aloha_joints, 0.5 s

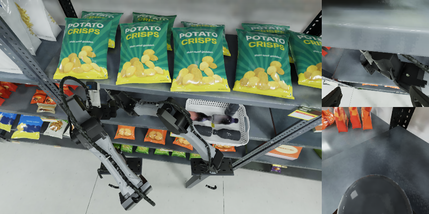R joints 58 141 104 5 9 5, 371 318 74, 57 64 -52, 74 -67 0, 57. L joints 41 40 66 -68 34 25, 191 271 322, 84 -2 -55, -1 -100 2, 93. Camera -182 32 928, 50 0 -86, 1 -100 0
[0.716, 0.704, 1.156, -1.181, 0.601, 0.437, 1.00, 1.014, 2.453, 1.813, 0.094, 0.151, 0.088, 0.61]

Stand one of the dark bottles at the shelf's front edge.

[0.716, 0.704, 1.156, -1.181, 0.601, 0.437, 1.00, 1.027, 2.492, 1.861, 0.122, 0.146, 0.072, 0.42]
